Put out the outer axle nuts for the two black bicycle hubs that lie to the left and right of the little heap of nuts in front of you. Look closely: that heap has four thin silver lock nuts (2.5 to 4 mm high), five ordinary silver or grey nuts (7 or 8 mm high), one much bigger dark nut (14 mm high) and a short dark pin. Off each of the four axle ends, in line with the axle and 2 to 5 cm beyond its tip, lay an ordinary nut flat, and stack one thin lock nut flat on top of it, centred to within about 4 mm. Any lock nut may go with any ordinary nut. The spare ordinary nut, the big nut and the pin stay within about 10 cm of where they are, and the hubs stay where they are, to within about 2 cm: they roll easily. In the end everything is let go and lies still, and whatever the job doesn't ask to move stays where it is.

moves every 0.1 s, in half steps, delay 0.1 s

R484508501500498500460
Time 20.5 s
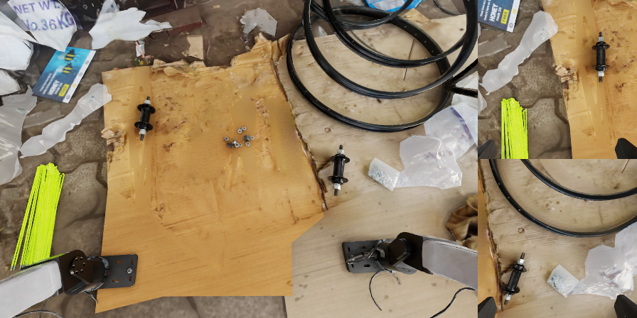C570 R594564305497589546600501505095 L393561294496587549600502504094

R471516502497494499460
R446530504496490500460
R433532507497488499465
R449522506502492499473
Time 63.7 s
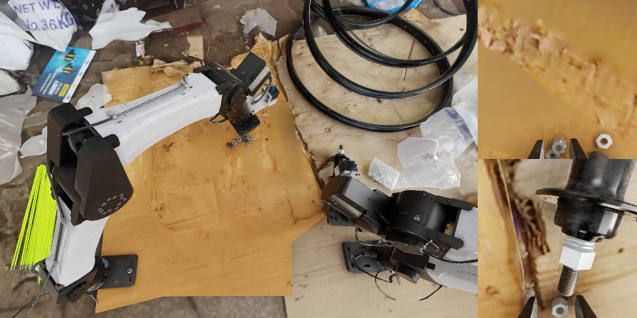C570 R559635264502597524600499494032 L502631325522595523552508415022

L495528496
L499522498
L500518500
L499516498
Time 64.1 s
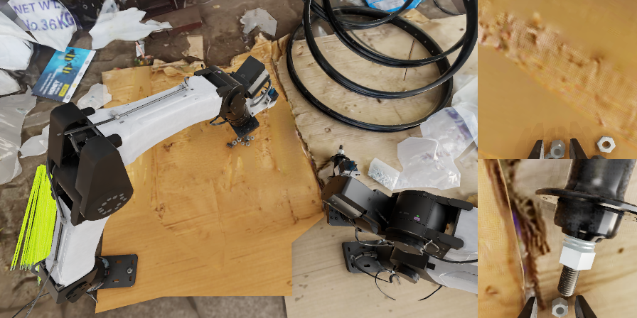C570 R559635264502597524600499494032 L502633324522595523552508415022

L499516498
L499518498
L498516497
L496518498
L498518497
L498518497
L498518497
L498518497
L498518497
L496516498
L498518497
L498516497
L496516498
L498514497
L498514497
L498514497
L498514497
L498514497
L496514498
L498514497
L498514497
L499512498
L499510498
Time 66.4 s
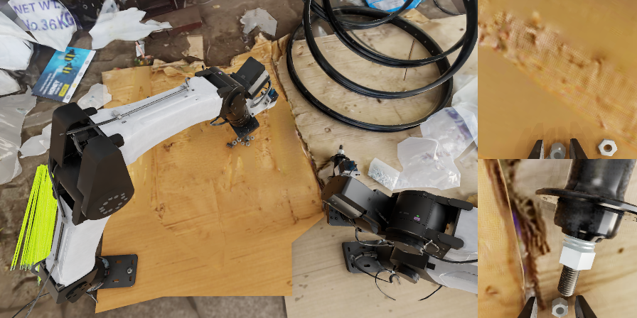C570 R559635264502597524600499494032 L502634324522595522552508415022

L499514498
L499516498
L499514498
L497512499
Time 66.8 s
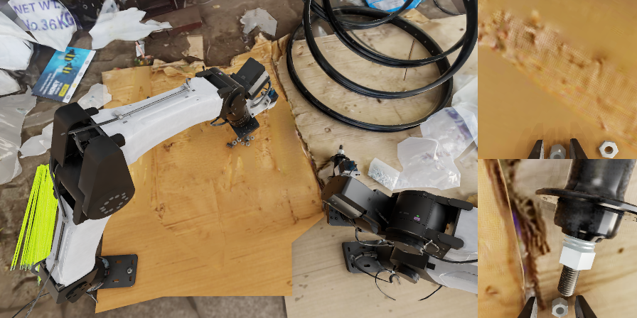C570 R559635264502597524600499494032 L502634324522595522552508415022

L498512497
L498512497
L498512497
L496512498
L496512498
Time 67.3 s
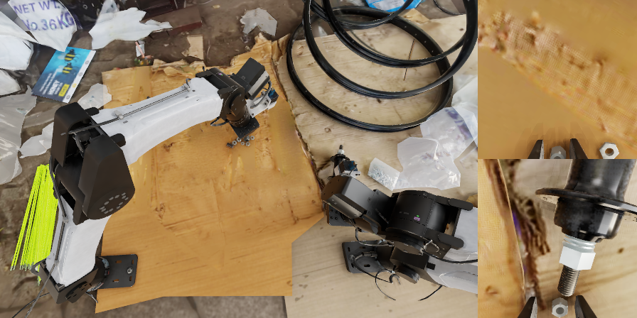C570 R559635264502597524600499494032 L502634325522595523552508415022

L498512497
L498512497
L498512497
L498512497
L496512498
L496512498
L498512497
L498512497
L496512498
L496512498
L496512498
L496512498
L496512498
L498512497498500504478
L498512497499500503478
L496510498499500503491
L496510498499500503491
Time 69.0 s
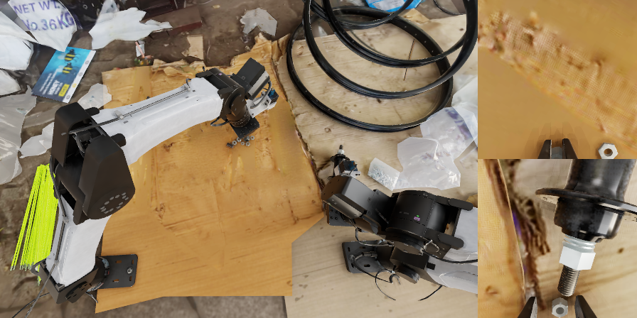C570 R559635264502597524600499494032 L503634324523595523552508415010

L496510498499500503491
L496510498
L496510498
L496510498
L495510496
L495510496
L495510496
L495510496
L495510496
R497482499503500501500 L496474498500500500491
R495462496 L497436499503498498491
R491430497504500502489 L493404497
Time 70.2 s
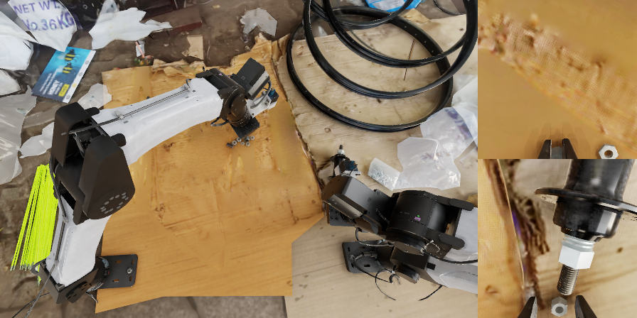C570 R559634264502597525600500494032 L503634324523595522552508415010

R488410493501500502489 L491372497505498497491
R478418507499498498493 L475362497507490493491
R471438518496498493500 L451366491506482491491
R472462523493496493500 L442382487505478492491
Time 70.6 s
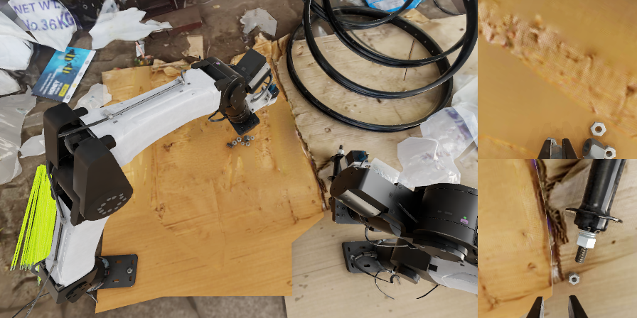C570 R553619266497596527600505495021 L500625323521595521553507416010

R463484535493496493500 L429412486505474492491
R454498544493494497500 L424442482504472495491
R440500555496492500500 L417464477504472495491
R451502538497492502500 L449456495509478492491
